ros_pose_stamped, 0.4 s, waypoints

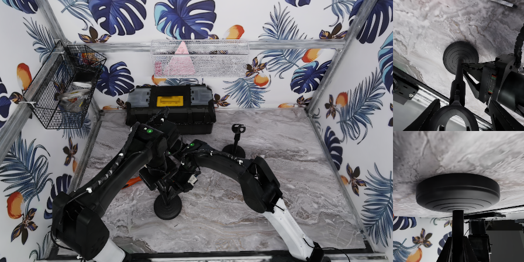R 238 153 68, -46 53 -71, -76 -65 1, 14. L 241 168 186, 2 0 -100, 66 -75 1, 60. Camera -118 54 883, 64 -1 -77, -2 -100 0
right_pose: {position: {x: 0.2376, y: 0.1533, z: 0.0676}, orientation: {x: -0.838, y: 0.391, z: 0.348, w: 0.155}}
right_gripper: {position: 0.0139}
left_pose: {position: {x: 0.2407, y: 0.1676, z: 0.1858}, orientation: {x: 0.936, y: 0.351, z: 0.008, w: 0.004}}
left_gripper: {position: 0.0599}

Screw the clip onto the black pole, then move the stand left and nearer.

right_pose: {position: {x: 0.2399, y: 0.1513, z: 0.0628}, orientation: {x: -0.843, y: 0.391, z: 0.338, w: 0.148}}
right_gripper: {position: 0.0000}
left_pose: {position: {x: 0.2353, y: 0.1712, z: 0.1821}, orientation: {x: 0.938, y: 0.346, z: -0.002, w: -0.011}}
left_gripper: {position: 0.0000}
